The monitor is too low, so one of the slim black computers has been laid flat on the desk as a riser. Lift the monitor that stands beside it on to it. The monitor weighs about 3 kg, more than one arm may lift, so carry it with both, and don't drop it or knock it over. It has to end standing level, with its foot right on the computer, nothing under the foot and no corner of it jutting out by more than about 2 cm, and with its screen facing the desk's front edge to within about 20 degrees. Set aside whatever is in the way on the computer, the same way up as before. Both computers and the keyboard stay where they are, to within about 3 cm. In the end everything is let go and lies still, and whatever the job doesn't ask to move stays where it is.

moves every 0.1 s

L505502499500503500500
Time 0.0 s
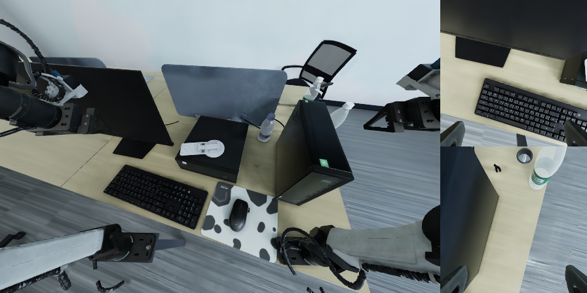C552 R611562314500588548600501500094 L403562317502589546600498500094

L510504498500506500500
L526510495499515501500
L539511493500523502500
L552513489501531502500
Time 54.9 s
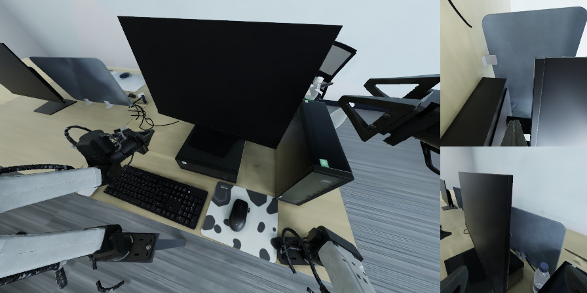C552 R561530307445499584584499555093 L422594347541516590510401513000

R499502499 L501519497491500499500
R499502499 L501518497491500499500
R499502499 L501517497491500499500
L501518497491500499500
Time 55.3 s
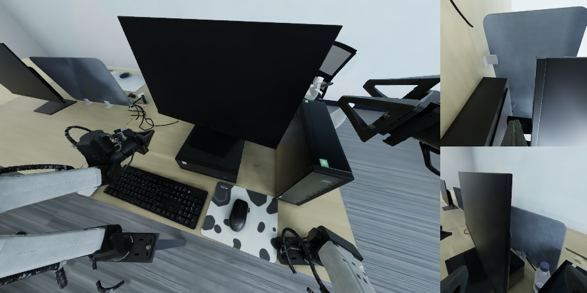C552 R561531307445500584584500555093 L422594347541517590510401514000

L501517497491500499500
L501517497492500499500
L501517497492500499500
L501517497492500499500
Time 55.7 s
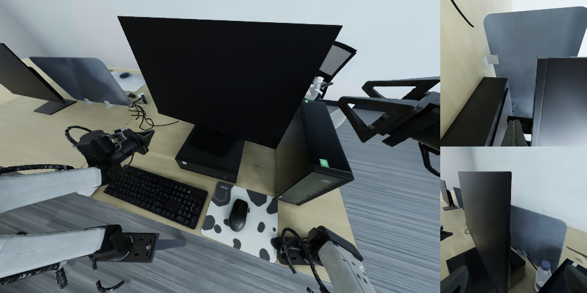C552 R561531307445500584584501555093 L422594347541517590510402514000

L501517497492500499500
L501517497492500499500
R499498499 L501516497492500499500
R499498499 L500514498493500499500
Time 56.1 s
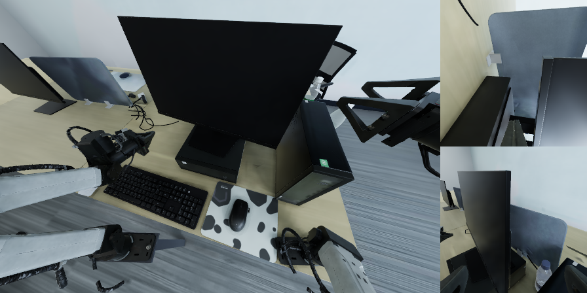C552 R561531307446501584584502554093 L422596347541520589510402517000

R499498499 L500510499495500499500
R499498499 L500507499497500499500
R499498499 L501505499
R499498499 L500505499
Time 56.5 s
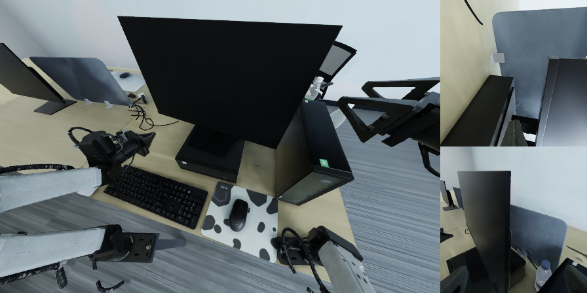C552 R561531307446501584584501554093 L422597347541521589510402519000

L500504499
L500504500
L501503500
L501503500
L501503499
L501503500
L501503500
L500503500
L500502500
L500502500
L501502499
L500502499
L500502499
L500502500
L501502499
L501502499
L501502499
L501502499
L501502500
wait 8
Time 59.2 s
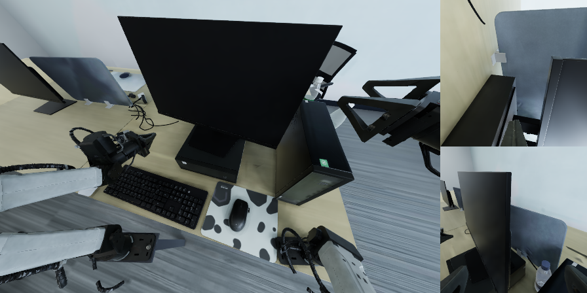C552 R561531307446500584584501554093 L422598347541522588510402520000

L500500500499500500540
L500500500499500500540
L500499500500500500540
L500497500500500500540
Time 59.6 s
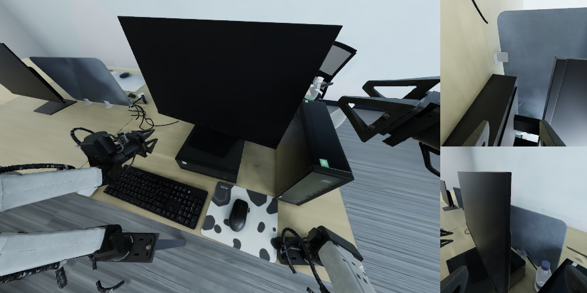C552 R561531307446500584584501554093 L422599346541523588509403522058

L500497500501500500540
L500497501501500500527
L500496501501500500512
L500496501
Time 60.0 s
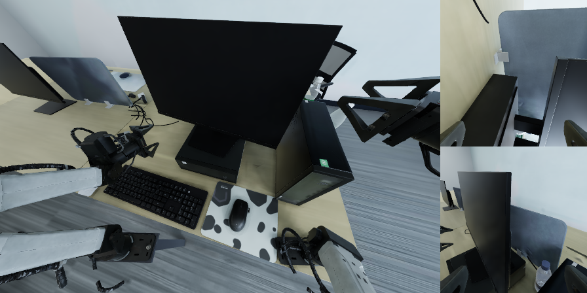C552 R561531307446500584584501554093 L422600346541524588509403522094

L500496501
L500495501
L500495501
L500495501
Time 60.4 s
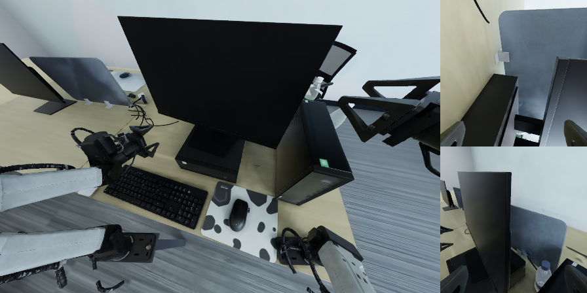C552 R561531307446500584584501554093 L422600346541524588509403522094

L500495501
L499495501
L499495501
L500495501
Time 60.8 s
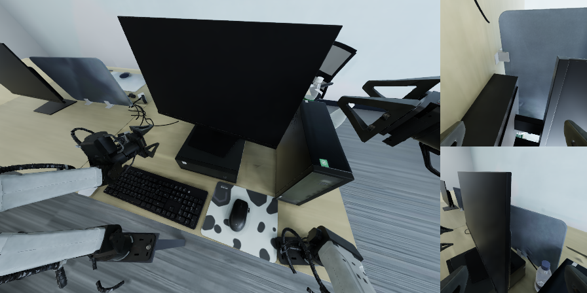C552 R561531307446500584584501554093 L422600346541524588509403522094

L500495501
L500495501
L500495501
L500495501
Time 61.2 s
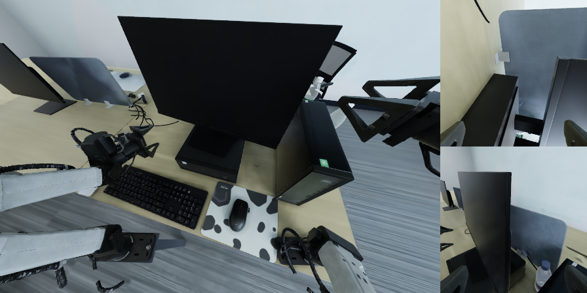C552 R561531307446500584584501554093 L422600346541524588509403522094

L500495501
L500495501
L500495501
L499495501
L499495501
L500495501
L500495501
L500495501
L500495501
L500495501
L500495501
L500495501
L500495501
L500495501
L499495501
L499495501
L499495501
L500495501
L500495501
L500495501
L500495501
L500496501
L500496501
L500497501
L500497501
L500497501
done
